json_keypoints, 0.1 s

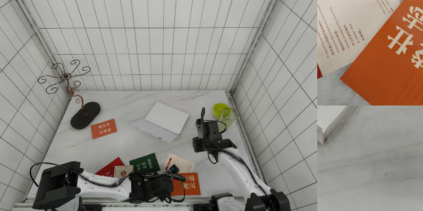R 291 -249 105, 53 13 -84, 18 -98 -4, 29. L 117 -94 53, 42 -50 -75, -78 -63 -2, 9. Camera -116 -53 876, 65 0 -76, 0 -100 0
{"right": {"points": [226.7, -264.8, 205.6, 286.2, -225.4, 106.1, 295.0, -273.2, 104.3]}, "left": {"points": [66.1, -34.0, 143.9, 105.5, -103.5, 53.2, 128.2, -85.2, 53.7]}}

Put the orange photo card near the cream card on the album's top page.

{"right": {"points": [225.9, -265.7, 210.5, 287.1, -229.3, 110.8, 295.7, -278.3, 110.5]}, "left": {"points": [66.1, -34.0, 143.9, 105.5, -103.4, 53.2, 128.1, -85.3, 53.7]}}
